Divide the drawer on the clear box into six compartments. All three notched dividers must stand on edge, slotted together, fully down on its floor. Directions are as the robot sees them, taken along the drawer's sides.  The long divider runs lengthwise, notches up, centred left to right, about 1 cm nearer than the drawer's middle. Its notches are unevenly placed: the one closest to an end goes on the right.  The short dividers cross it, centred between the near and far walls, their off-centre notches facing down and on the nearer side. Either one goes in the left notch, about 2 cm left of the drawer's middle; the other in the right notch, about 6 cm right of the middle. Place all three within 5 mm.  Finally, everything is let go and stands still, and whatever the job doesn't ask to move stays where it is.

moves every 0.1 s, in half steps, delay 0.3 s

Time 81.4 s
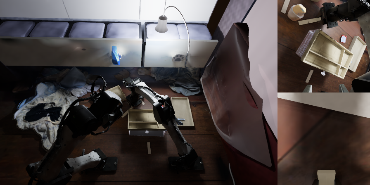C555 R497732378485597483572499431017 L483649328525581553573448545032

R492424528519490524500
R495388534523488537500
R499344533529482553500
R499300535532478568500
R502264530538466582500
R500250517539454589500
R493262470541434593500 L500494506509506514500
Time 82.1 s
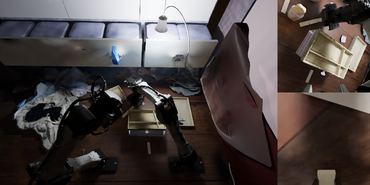C555 R498724378475596486576510436017 L483649328525581553573448545032

R485276432541416596500 L500490514516514527500
R479292393544406599500 L527482510522530535500
R475294374548400603500 L552474506526544536500
R486308371548414597500 L559472499522544529500
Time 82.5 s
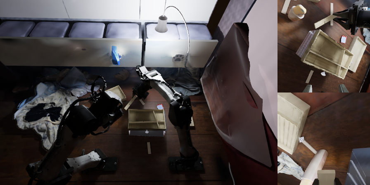C555 R499697377445582488578546458017 L483649328524581554575449543032

R496314378546426593500 L548474497519534521500
R507344401536448575500 L524478501514520514500
R508366424529464562500 L504478501513510507500
R509396450520478545500 L493482504510504507500
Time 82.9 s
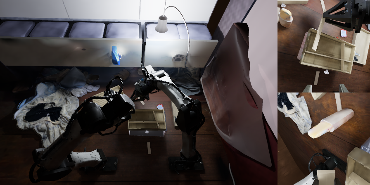C555 R496678361425559471563578498017 L494649328523581554589460522032

R508416466515486534500 L494486503509504506500
R508422477513490527500 L496486501507504504500
R510426479510494524500 L496488501507504504500
R510428482510494524500 L497490500506504503500
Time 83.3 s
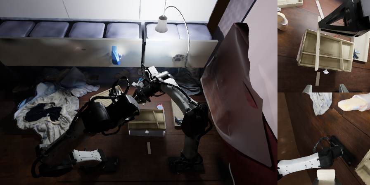C555 R496671354420549466548587511017 L495647328524580555590461518032

R508428483510496524500 L497494500
R508434483509496520500
R507448490507498515500
R504470499503500508500
